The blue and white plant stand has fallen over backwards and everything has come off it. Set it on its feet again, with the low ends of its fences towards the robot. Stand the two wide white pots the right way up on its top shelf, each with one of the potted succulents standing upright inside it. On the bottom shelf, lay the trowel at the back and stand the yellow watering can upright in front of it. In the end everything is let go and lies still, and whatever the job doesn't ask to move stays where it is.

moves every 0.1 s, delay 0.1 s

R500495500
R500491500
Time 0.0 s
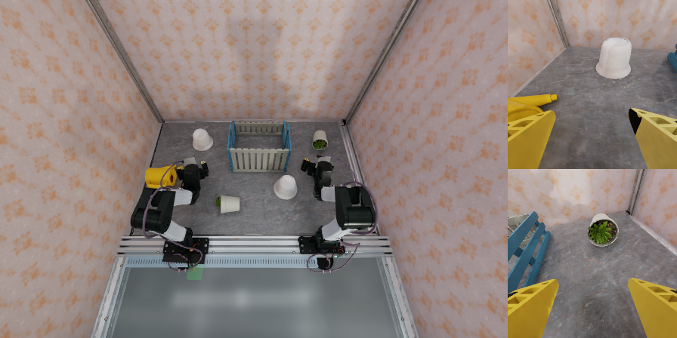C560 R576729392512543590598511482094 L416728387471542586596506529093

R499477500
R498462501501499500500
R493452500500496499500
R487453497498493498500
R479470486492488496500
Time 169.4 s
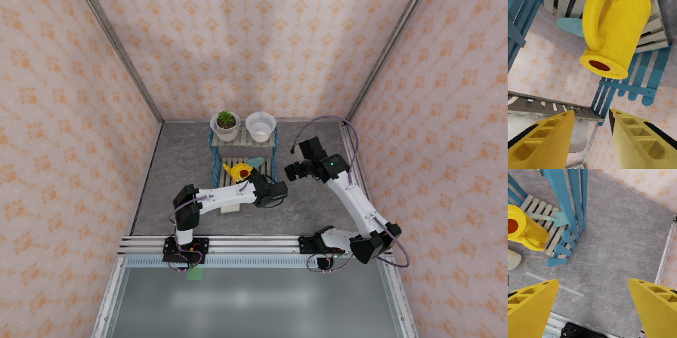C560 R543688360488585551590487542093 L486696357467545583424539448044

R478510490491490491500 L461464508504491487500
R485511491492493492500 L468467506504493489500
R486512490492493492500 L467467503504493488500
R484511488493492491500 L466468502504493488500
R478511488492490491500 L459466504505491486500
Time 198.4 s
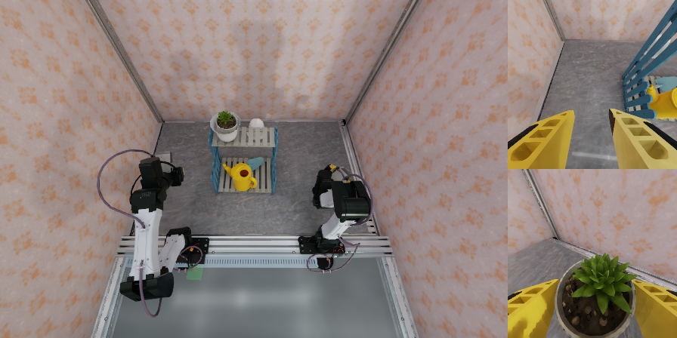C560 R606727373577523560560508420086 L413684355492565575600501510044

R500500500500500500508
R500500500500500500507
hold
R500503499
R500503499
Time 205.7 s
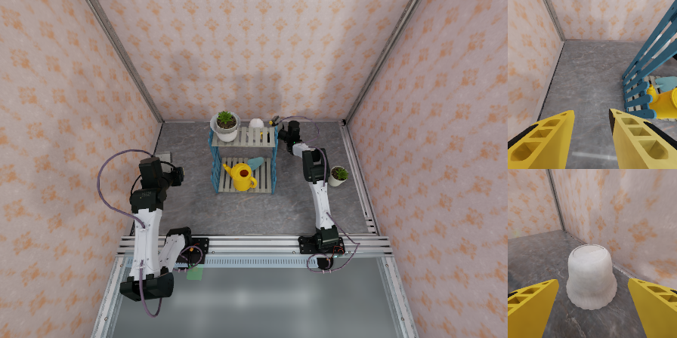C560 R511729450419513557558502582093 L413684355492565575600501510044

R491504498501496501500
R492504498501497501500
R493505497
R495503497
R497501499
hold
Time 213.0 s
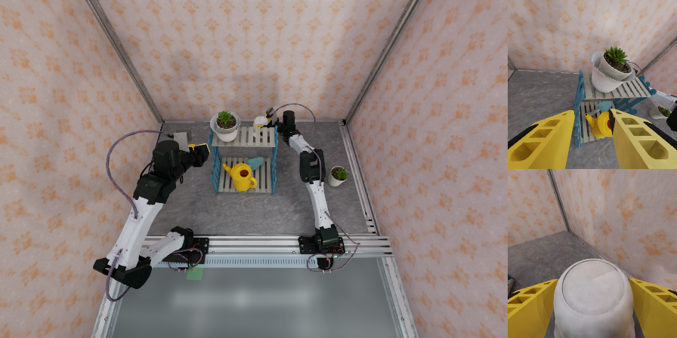C560 R504722454416520550552510585089 L447656366530540587594470482044

R527455487496497502490 L523461513510500488500
R531454485495497502490 L524460513510500486500
R528457485495497502490 L522463511510500488500
R533455483494498503490 L523463512509500487500
R537455481493499504490 L525463512509500486500
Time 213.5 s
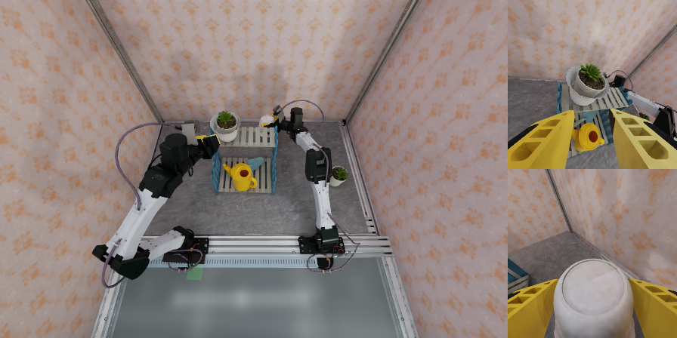C560 R513717452415523548552516584089 L458647369538530587589461475044

R534457480493499504490 L524464512509500487500
R537453480493501505490 L525466512509500487500
R538451479493502506490 L524467512509500487500
R539451476492502507490 L526466512509500486500
R539448476492504507490 L527467513508501485500
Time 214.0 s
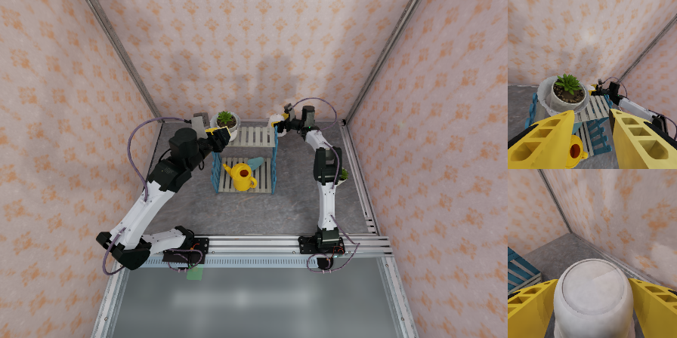C560 R526710447417525549555525580089 L469640372545521587583453468044

R539447475492505508490 L528467513508501485500
R537448474493506508490 L528467513508501485500
R534446473493507509490 L531468512509501485500
R532445473494508510490 L532468512509501484500
R528446475495507510490 L529469511508501484500
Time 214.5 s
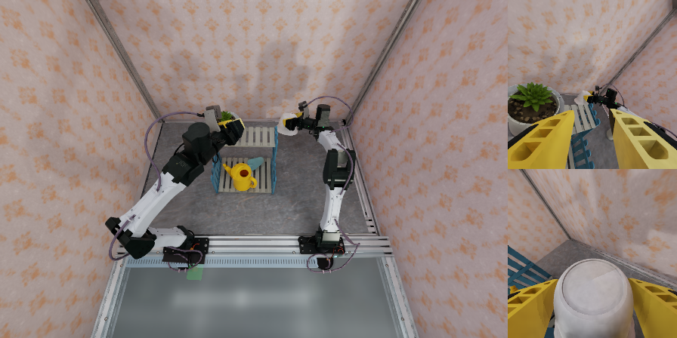C560 R540700441420524555560538570089 L482635376552511585575445462044

R526442476497509510490 L529469512508501484500
R526438476499511511490 L530468512509501483500
R523441478500511510490 L528470511509501484500
R522437479502513511490 L529473510508502484500
R521435480503515512490 L529473510508502483500
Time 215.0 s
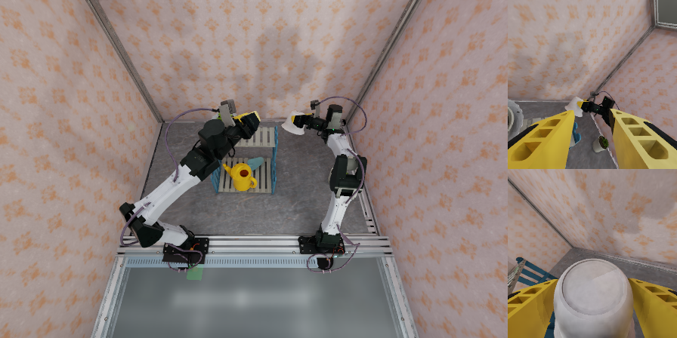C560 R548688433425521563563550559089 L496630380557500582565439455044

R519441481503514512490 L526473508508502484500
R517437480505515514490 L528474508508502483500
R515434480507517515490 L530475508508502483500
R513441482507515513490 L525476506507502484500
R509436481509515516490 L520479505506501486500
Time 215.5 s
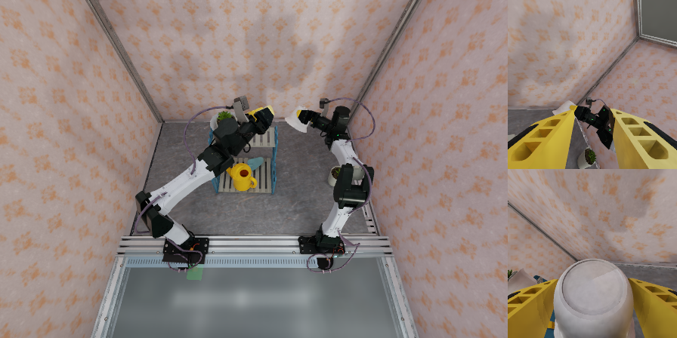C560 R552675427433512573563561548089 L508627383560487579554433449044

R506433479511516518490 L515480504506501487500
R503444482509512515490 L510480502505500488500
R499440481511512517490 L505484501504500491500
R499436481513512520490 L501488501503499493500
R497436477514513523490 L500489502502499494500
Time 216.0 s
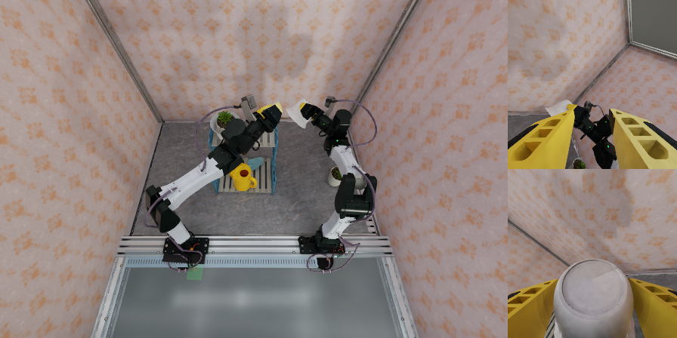C560 R552662423444498583559569542089 L514625384560479577547431445044

R496432475515513525490 L500491502502499495500
R496432474517512527490 L500492502502499496500
R498433473517512528490 L501494502501499497500
R498438472517511529490 L501496501
R498441470517511529490
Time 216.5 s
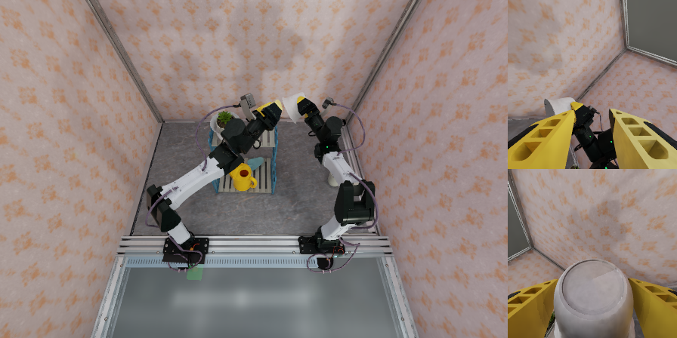C560 R545650418457476587544579543089 L514622384559476577544430444044

R496443467517510530490
R496445466517509530490
R504452470514507524490
R507457472513506521490
R508463474511506519490
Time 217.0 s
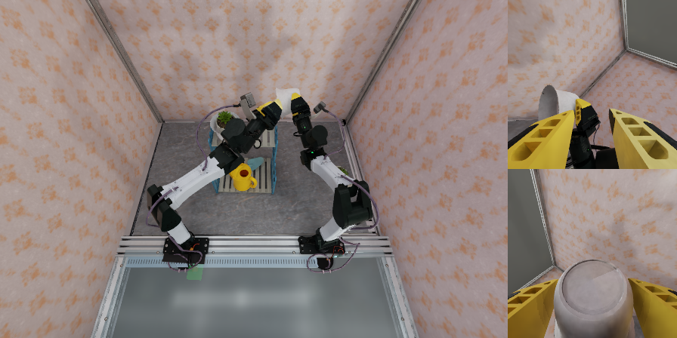C560 R536640412472456586524583550089 L514622384558475577544429444044

R504467474510504518490
R501470475509502515490
R505474479508503513490
R507477481507503512490
R505480483506502511490
